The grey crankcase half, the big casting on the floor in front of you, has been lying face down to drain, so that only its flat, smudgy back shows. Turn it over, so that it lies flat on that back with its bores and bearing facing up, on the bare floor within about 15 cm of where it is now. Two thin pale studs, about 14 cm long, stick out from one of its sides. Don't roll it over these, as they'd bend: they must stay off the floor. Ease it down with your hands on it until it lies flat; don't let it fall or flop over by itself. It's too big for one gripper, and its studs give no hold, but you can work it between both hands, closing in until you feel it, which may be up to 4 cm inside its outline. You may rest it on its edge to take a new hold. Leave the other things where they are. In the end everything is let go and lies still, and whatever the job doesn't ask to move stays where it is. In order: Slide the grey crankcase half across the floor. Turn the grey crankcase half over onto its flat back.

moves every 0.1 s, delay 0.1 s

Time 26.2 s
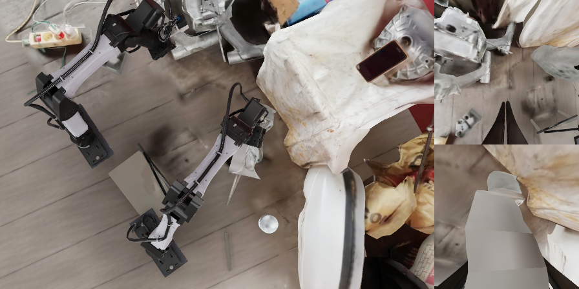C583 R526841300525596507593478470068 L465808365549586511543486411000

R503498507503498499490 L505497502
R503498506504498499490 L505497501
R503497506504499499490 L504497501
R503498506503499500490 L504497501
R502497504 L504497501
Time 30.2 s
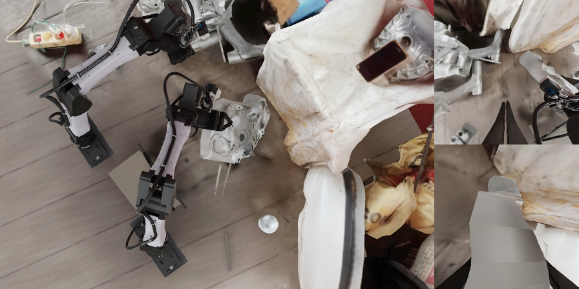C583 R504844312564577504576438479068 L480809360552585505534485407000

R500500489491505477490 L526514487497501501500
R503500489491505476490 L525515486497501501500
R505500489490505475490 L525517484496501500500
R505501489490504474490 L527520482496501500500
R507501488489504473490 L526525479495502501500
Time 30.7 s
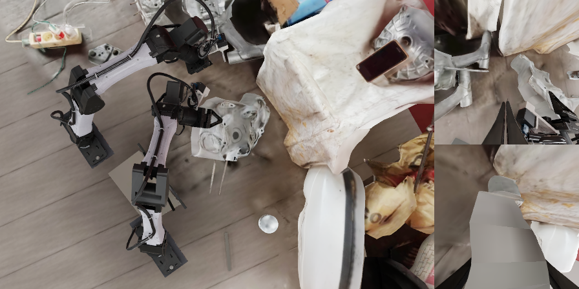C583 R496847315576565502564426480068 L495817353552585499527482405000

R508502488489504473490 L525527478495502501500
R508502488489504472490 L524528478496502501500
R513499487490504476490 L515521484496500501500
R515500487490504476490 L512525483495501502500
R516501488489504475490 L512530482495501503500
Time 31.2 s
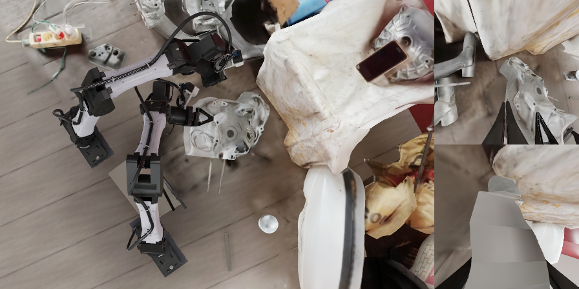C583 R490852316586552501551416484068 L506825344554584493521479404000

R515504489489504473490 L513539477495502504500
R515500488490504476490 L507537479495502505500
R514501489490503476490 L504539479494502506500
R514503490490502476490 L504541479494502505500
R513506491489501474490 L507546476494502505500
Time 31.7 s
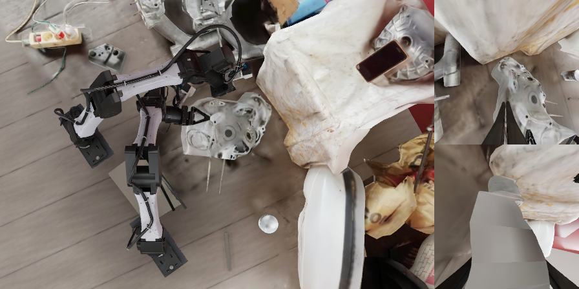C583 R488856317592539497539409487068 L514833337555583489515477404000

R513502491490500477490 L501541478494501506500
R512501493492499481514 L499542478495501506500
R511499495493498486510 L500542478496500505500
R509500497493498488508 L502547475496500505500
R509498499494498487508 L500553472496499507500
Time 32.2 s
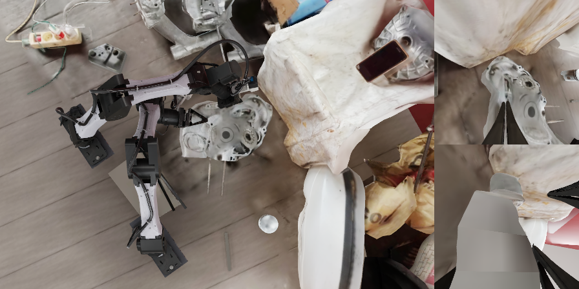C583 R487863316595530494529405492079 L519843328556581484510474404000

R508496501495497487509 L498555473496498508500
R509491501496497487505 L494544482497497508500
R510489502496497486500 L492540486498496507500
R510488503496497486500 L493537489499496506500
R510490503497496486500 L484542493499495510500
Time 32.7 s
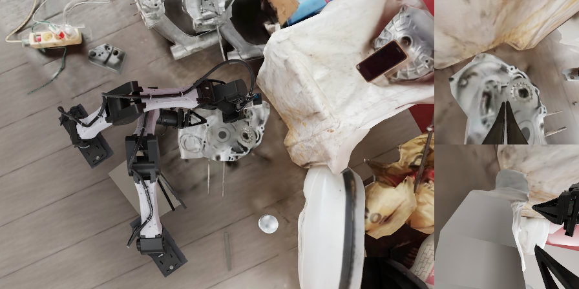C583 R485868316595530492530405495088 L523856318555581480508471404000

R509489503497496487500 L474547496499495515500
R510487503496496487500 L471546501500495516500
R510486503496496487500 L471542503500495515500
R508489502496496487500 L471545502500496515500
R507491502496496488500 L470548502501496514500
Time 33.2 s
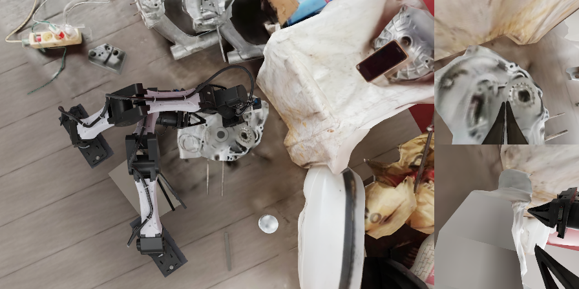C583 R485870316595530492530405495088 L522861315552583480510471405000

R504496502495495488500 L467548503501496514500
R501500501494495489500 L464548503500496514500
R498502501494495490500 L461548504500496515500
R497503501494495491500 L459547505500496515500
R493502501494494493500 L460546505500496515500
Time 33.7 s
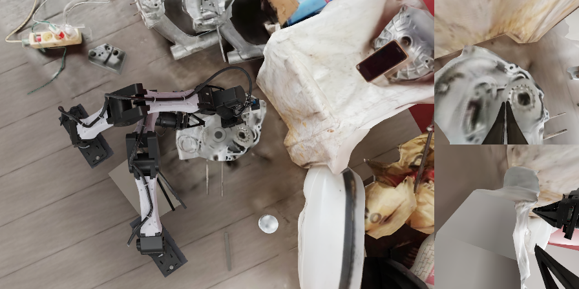C583 R483876315595529492529404497088 L521863315553583480509471405000

R490501502494494494500 L461546504500497515500
R485501501494494496500 L461545504500497516500
R479501501494494497500 L461545504500497516500
R472499501494493498500 L463544504500497515500
R466498502495492499500 L464544504500497515500
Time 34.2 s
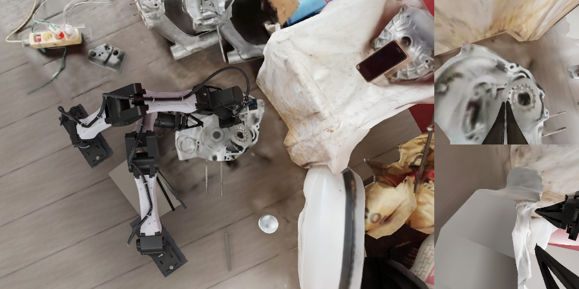C583 R482879315596528493528404497089 L519863315553582480509471405000

R463495503496491499500 L466542504500497515500
R467494502496492499500 L467539504500497514500
R476493500496494498500 L472530505501497511500
R484492499497496498500 L477522505501497509500
R496492497498498497500 L478518505501498508500
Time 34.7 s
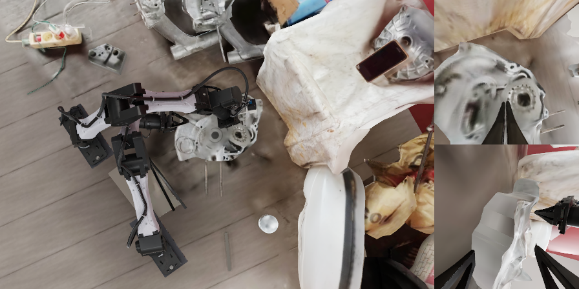C583 R467880317595532501532405502088 L518864315552583480510470405000

R503491496498499497500 L480515505501498507500
R504490496498499496500 L482512506501498506500
R504490495497499496500 L483509506501498506500
R504490495497499496500 L484507506501498505500
R504489496497499496500 L486504507501497504500
R503489496497499496500 L487502507501497503500
R502489496497499497500 L488500507501497503500
R502489496498499497500 L488500507501498503500
R502489496497499497500 L488500507501497503500
R503489496497499496500 L488500507501498503500
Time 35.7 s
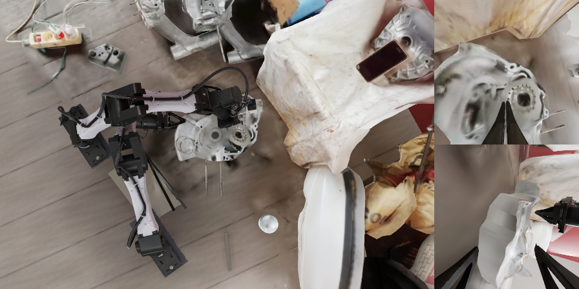C583 R465880317594533502533406502088 L518864315552583480509471405000

R504489496497499495500 L488500507501497503500
R504489497498499495500 L488500507501498503500
R504489497498499496500 L488500507501497503500
R504489498498498496500 L488500507501497503500
R504489498498498495500 L488500507501497503500
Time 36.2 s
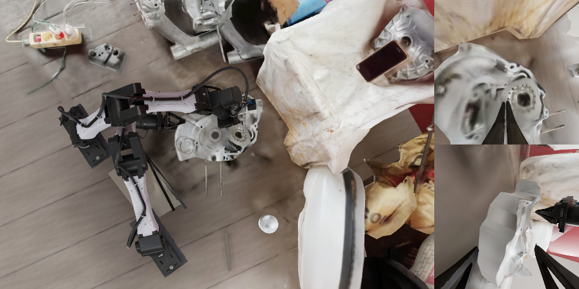C583 R465880317594534501534406503088 L518864315552583480509471405000

R505488497497498495500 L488500507501498503500
R505489497497498495500 L488500507501497503500
R505489497497498495500 L489500507501498503500
R505489496496498495500 L489500507501498503500
R505489496496498495500 L489500507501498503500
R505488496496498495500 L490500507501498503500
R505489496496498495500 L490500507501498503500
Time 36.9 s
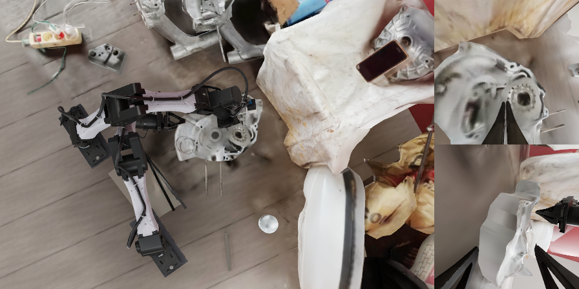C583 R465880317594534501534406502088 L518864315552583480510471405000

R505489496496498495500 L492500506
R505489496496498495500 L493500505
R505489496496498495500 L493500505
R505489496496498495500 L493500505
R504489497497498495500 L493500505
R504491498498498495500 L495500504
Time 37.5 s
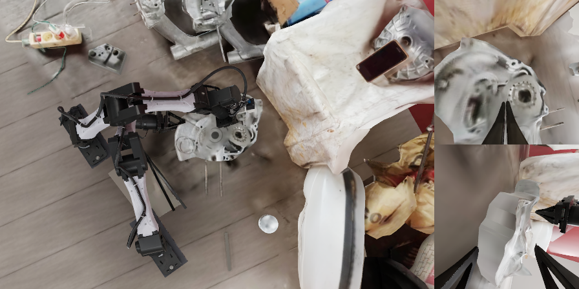C583 R465879317594533501533406503088 L516864316551584480511471405000

R503494500499499497500 L496500504
R503496499 L496500503
R502496500 L497500503
R502497500 L498500502
R502497500 L498500502
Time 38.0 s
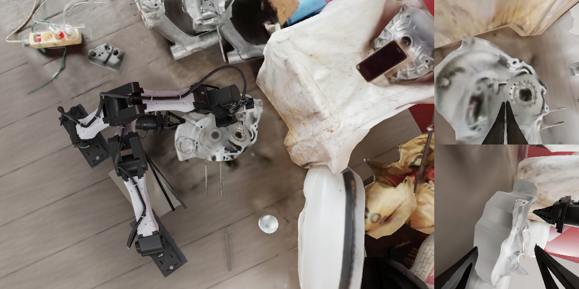C583 R465878316595532502531405505088 L516864316550584480511471405000

R502497500 L498500502
R502497500 L498500503
R502497500 L498500502
R502497500 L498500502
R502497500 L498500502
R502497500 L498500502
R502498500 L499500502
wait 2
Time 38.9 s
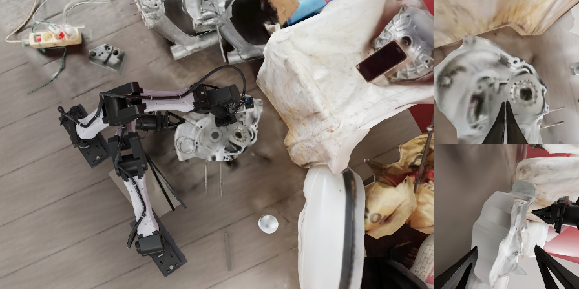C583 R466877317595530502530405506088 L515864316550584480511471405000

hold
R500489502501500501500 L496485502
R500478504501500503500 L493469503
R499465509500500506500 L493449504
R499459513499500508500 L498433504501500494500
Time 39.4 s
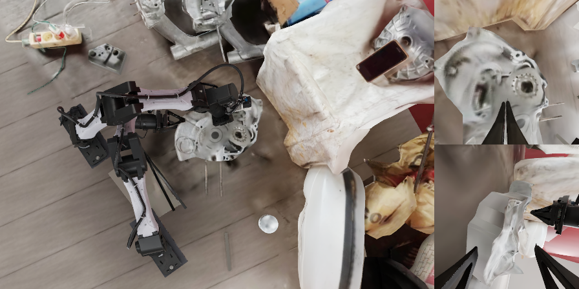C583 R465873318595531503531405504088 L511862317545587481514472405000

R499463516497500510500 L504429504501501492500
R500468520497501510500 L508430504501501491500
R501482516497501508500 L510450503501501492500
R500494509498501506500 L511470500500501493500
R500504502497501504500 L511484498500501495500
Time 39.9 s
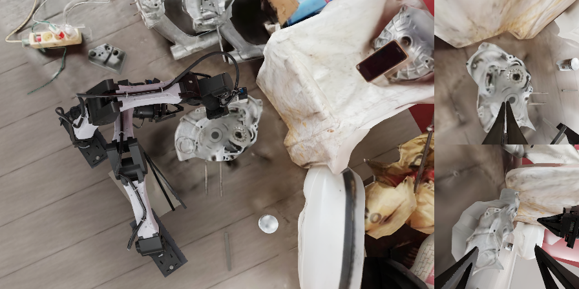C583 R465857324593538504538407503088 L508842319547586482515473405000

R500505501498501504500 L510488498499501496500
R500505502499501503500 L510488498500502496500
R500505502499501503500 L511487498500501495500
R500505503499501503500 L512487498500501495500
R500505503499501503500 L511487498500501495500
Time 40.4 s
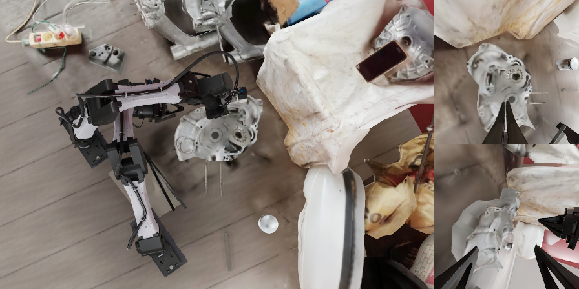C583 R465857324592539503538408505088 L507842319547587482514473405000

R500505503499501503500 L512487498500501495500
R501506502499501503500 L511487498500501495500
R501506502498500503500 L512487498500501495500
R501507501498500503500 L511487498500501495500
R501506500498501503500 L512487498500501495500
R501506500498501502500 L512487498500501495500
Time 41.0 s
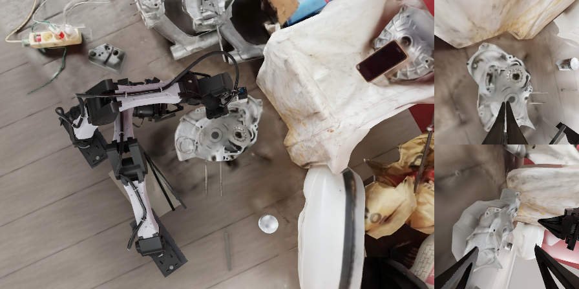C583 R465857324592539504539408505088 L507842319547587482514473405000

R501506500 L511487498500501495500
R501506501 L512487498500501495540
R501506501 L512487498500501495540
R501506501 L512487498500501495540
R501506501 L512487498500501495540
R501506501 L512487498500501495540
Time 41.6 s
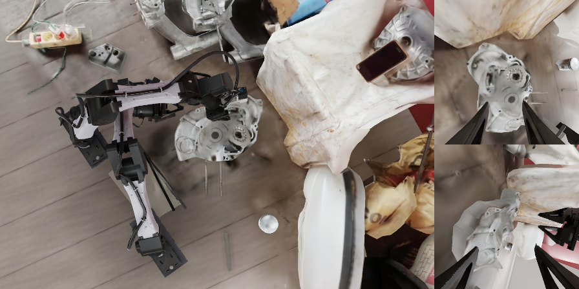C583 R465857324592539504539408505088 L508841319547586482514473405059

R501506501 L510490498499501496522
R501506500 L506495497499501497507
R501507499 L504499497
R500506499 L503500496
R500506499 L502500496
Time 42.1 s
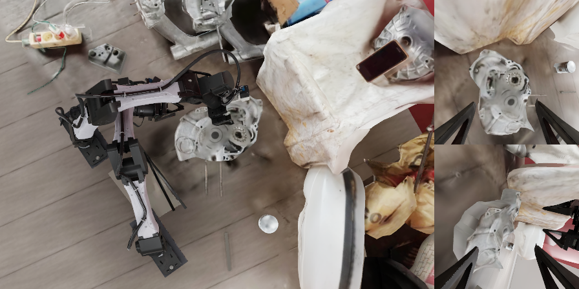C583 R465857325591540503540409504088 L510838320550585483513473405091

R500506499 L502500496
R500506499 L502500496
R500506499 L502500496
R500506499 L502500496
R500506499 L501501496
R500506499 L501501496
R500506500 L501501497
R501505500 L501501497
R501505500 L501501497
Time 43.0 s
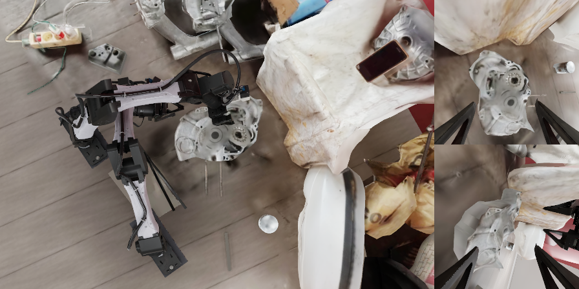C583 R465857325591541503541409504088 L510838320550585483513473405091

R501506499 L501501497
R501506499 L501501497
R501506499 L501501497
R500506499 L501501497
R501506499 L501501498
R501506499 L500502499
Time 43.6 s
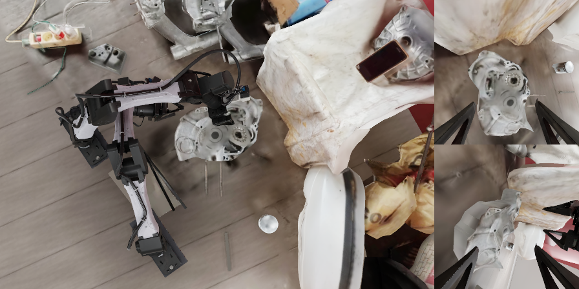C583 R465857325591541503541409504088 L510838319551584482513472405091

R500506499 L500502499
R500506499
R500506499 L499502500
R500506499 L499502500
R501506499 L499502500
R500506499 L500502499
R500504499 L499502500
R500503500 L499502500
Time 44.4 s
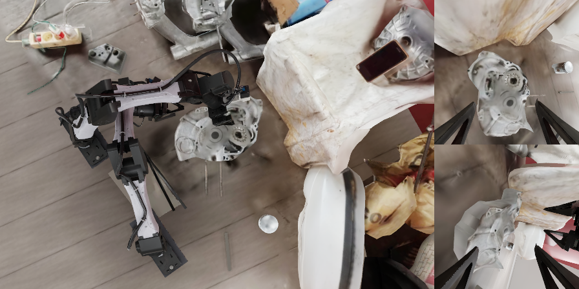C583 R465858325591541503541409505088 L510838319551584482512472405091

R500503500 L499502500
R500503500 L499502500
R500503499 L500502500
R500503499 L500502499
R500503499 L500502499
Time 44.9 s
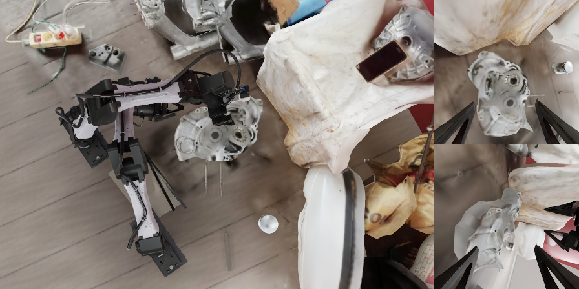C583 R465858325591541503541409505088 L510838319551584482512472405091

R500502499 L499502500
R500502499 L499502500
R500502499
R500503499 L499502500
R500502499 L499502500
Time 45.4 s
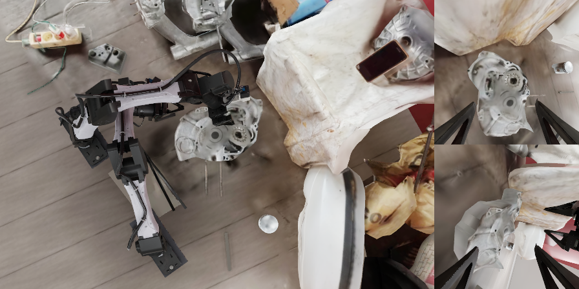C583 R465858325591541503541409505088 L510838319551584482512472405091

R500502499 L499502500
R500502499 L499502500
R500502499 L499502500
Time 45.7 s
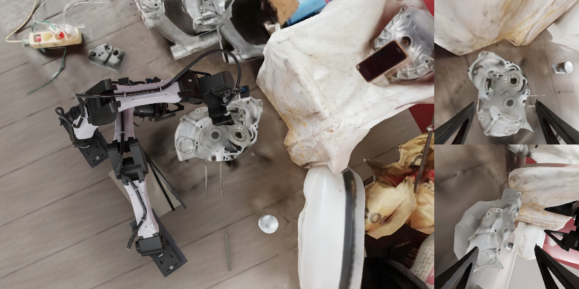C583 R465858325591541503541409505088 L510838319551584482512472405091

R500502499 L500502500
R500503499 L499502500
R500502499 L500502500
R500502499
R500502500 L499502499
R500503499 L500502500
done
